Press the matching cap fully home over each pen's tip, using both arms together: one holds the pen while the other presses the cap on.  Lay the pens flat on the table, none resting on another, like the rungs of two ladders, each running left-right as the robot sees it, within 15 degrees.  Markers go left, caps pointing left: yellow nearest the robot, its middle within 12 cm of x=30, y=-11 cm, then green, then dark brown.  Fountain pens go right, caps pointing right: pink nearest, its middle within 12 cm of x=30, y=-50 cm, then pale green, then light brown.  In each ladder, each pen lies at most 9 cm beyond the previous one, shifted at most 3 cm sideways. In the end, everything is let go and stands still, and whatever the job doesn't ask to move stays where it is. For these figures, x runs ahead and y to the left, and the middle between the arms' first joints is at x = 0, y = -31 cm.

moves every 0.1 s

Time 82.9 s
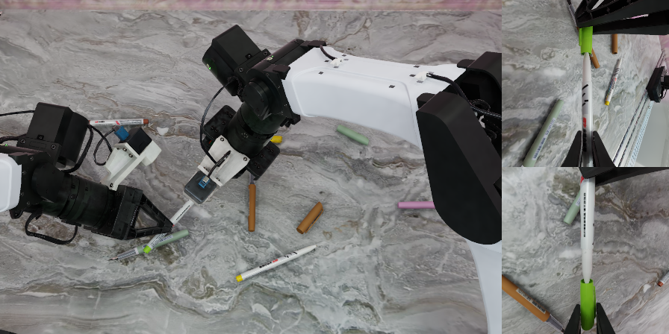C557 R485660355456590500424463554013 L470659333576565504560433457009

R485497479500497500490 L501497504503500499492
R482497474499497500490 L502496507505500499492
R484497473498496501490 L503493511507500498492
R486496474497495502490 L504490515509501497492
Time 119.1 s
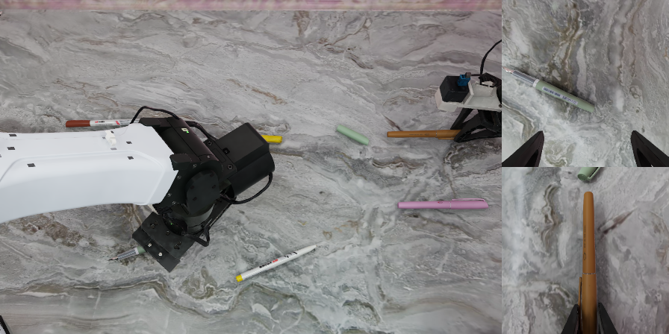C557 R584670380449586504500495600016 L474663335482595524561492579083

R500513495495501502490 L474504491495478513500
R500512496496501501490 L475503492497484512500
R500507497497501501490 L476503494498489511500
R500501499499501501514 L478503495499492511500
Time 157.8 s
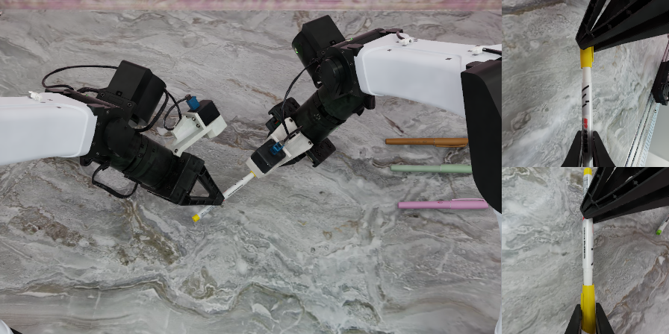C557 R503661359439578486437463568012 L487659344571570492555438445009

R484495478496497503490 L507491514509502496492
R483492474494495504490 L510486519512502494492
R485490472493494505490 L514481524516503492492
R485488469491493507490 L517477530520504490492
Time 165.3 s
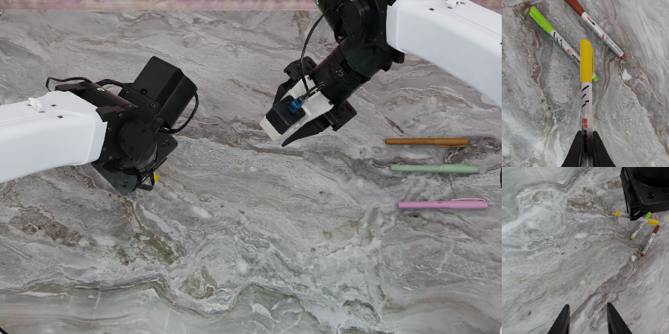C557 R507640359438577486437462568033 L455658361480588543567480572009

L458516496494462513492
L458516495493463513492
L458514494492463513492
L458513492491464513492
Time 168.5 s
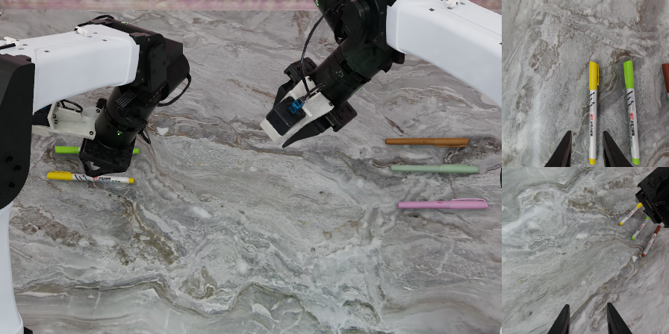C557 R508640359438577485437462568033 L438661361448585499505504600029

L503472506504502498500
L504474507504501498500
L503475506505501498500
L503475506505502498500
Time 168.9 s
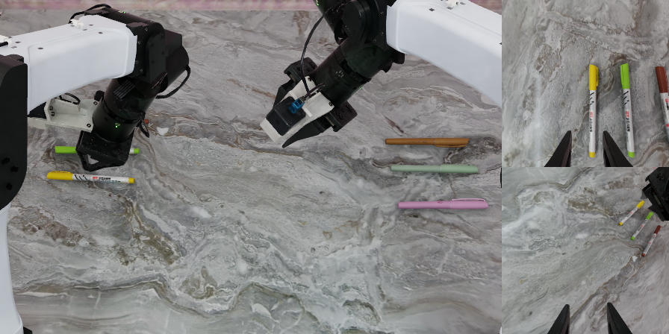C557 R508640359438577485437462568033 L438657361448585498504505600029

L503478506505502498500
L504477507505502497500
L504477507505502497500
L504477507505501497500
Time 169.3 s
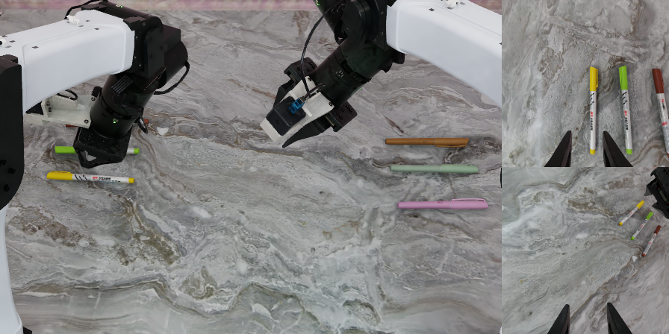C557 R508640359438577485437462568033 L437655361448585499505504600029

L504479507505501497500
L504482506505502497500
L504485506505502497500
L504485506505502497500
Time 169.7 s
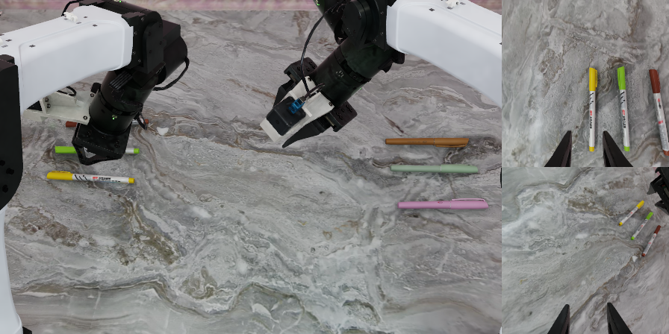C557 R508640359438577485437462568033 L438653361448585499505504600029

L504486506505501497500
L504486506505501497500
L504488506504501498500
L503492504503501498500
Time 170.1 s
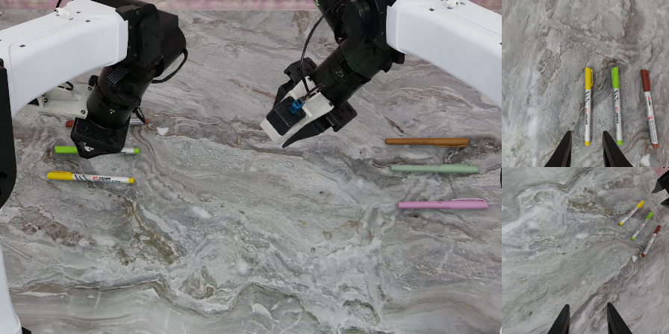C557 R508640359438577485437462568033 L438650362449586502505500600029

L502498502
hold
L501502500
L501502500
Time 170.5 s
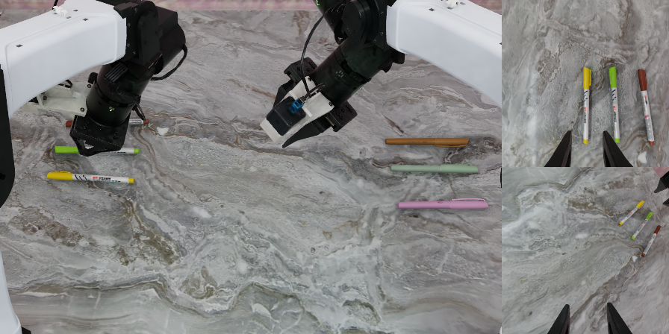C557 R508640359438577485437462568033 L438650363450586503505500600029

hold
hold
hold
hold
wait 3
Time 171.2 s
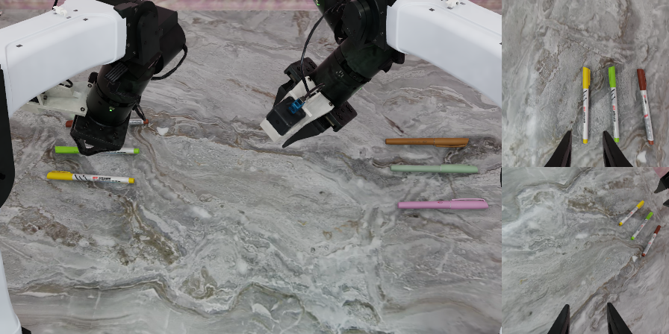C557 R508640359438577485437462568033 L438650363450586503505499600029

hold
hold
hold
hold
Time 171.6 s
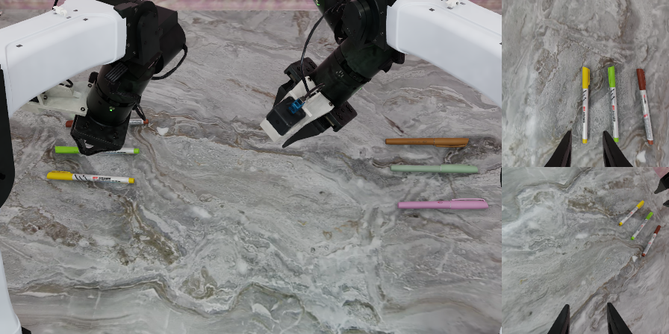C557 R508640359438577485437462568033 L438650363450586503505499600029

hold
hold
hold
hold
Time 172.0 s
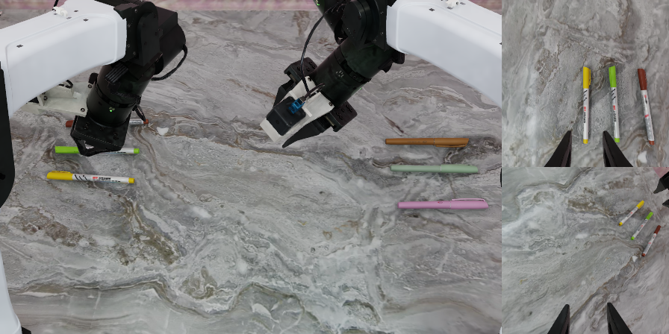C557 R508640359438577485437462568033 L438650363450586503505500600029

hold
hold
hold
hold
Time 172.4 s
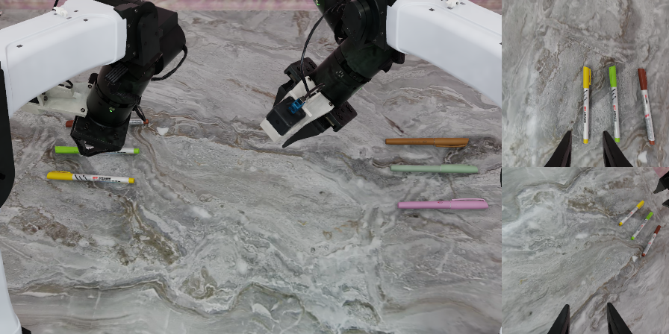C557 R508640359438577485437462568033 L438650363450587503505500600029

done
